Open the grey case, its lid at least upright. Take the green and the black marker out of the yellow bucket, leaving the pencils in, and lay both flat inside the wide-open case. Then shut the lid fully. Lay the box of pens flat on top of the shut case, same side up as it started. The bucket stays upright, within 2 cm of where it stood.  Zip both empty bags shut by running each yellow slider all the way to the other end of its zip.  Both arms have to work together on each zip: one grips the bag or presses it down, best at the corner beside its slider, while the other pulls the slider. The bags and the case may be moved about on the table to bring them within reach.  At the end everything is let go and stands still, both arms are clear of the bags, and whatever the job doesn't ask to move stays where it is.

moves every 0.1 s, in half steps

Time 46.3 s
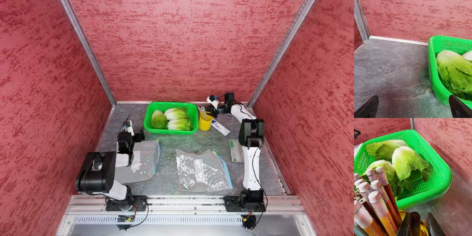C551 R549691418410537523529512595021 L438694377497530595599487507093

R502494501
R502494501
R502494501
R502494501
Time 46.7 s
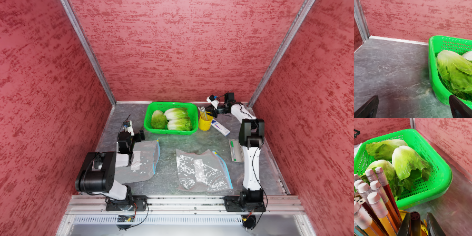C551 R549691418410537523529513595021 L438694377497530595599487507093

R502494501
R500494500
R500496500
R500496500
R500496500
R500496500
R500496500
R500496500
R500496500
R500496500
R500496500
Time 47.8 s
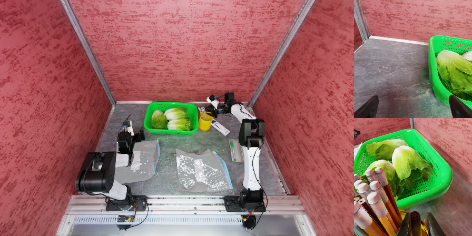C551 R549691418410537522529513595021 L438694377497530595599487507093

R497496498502500501479
R492494497502500501479
R495494496503500500491
R497494498500500500491
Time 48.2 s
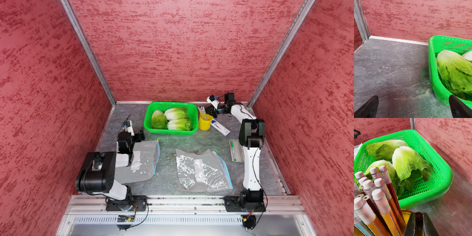C551 R549691418410537523529512595010 L438694377497530595599487507093

R496494499500500500491
R496494499
R496494499
R496494499
R497494498
R497494498
R498496499
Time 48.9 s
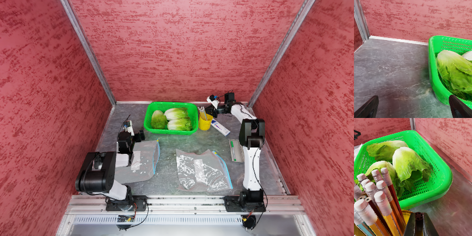C551 R549691418410537523529512595010 L438694377497530595599487507093

hold
hold
hold
R500504500
R500504500
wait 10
R498482493493500499491
R496462486486500499491
